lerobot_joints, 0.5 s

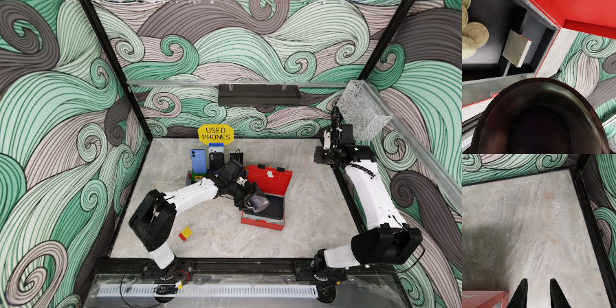R joints 0 85 89 -57 6 8, 380 -325 275, 60 -11 -79, -18 -98 0, 23. L joints -42 98 66 -23 44 -73, 229 -57 158, -14 -80 -58, 35 -59 73, 77. Camera -120 60 894, 64 0 -77, 0 -100 1
{"right_j1.pos": -0.2, "right_j2.pos": 85.0, "right_j3.pos": 88.7, "right_j4.pos": -57.0, "right_j5.pos": 6.0, "right_j6.pos": 7.9, "right_grip.pos": 24, "left_j1.pos": -41.6, "left_j2.pos": 97.5, "left_j3.pos": 66.5, "left_j4.pos": -22.6, "left_j5.pos": 43.9, "left_j6.pos": -73.5, "left_grip.pos": 83}

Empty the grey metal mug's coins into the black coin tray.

{"right_j1.pos": -0.2, "right_j2.pos": 85.0, "right_j3.pos": 88.7, "right_j4.pos": -57.0, "right_j5.pos": 6.0, "right_j6.pos": 7.9, "right_grip.pos": 25, "left_j1.pos": -34.4, "left_j2.pos": 89.6, "left_j3.pos": 53.5, "left_j4.pos": -12.6, "left_j5.pos": 43.4, "left_j6.pos": -30.7, "left_grip.pos": 39}
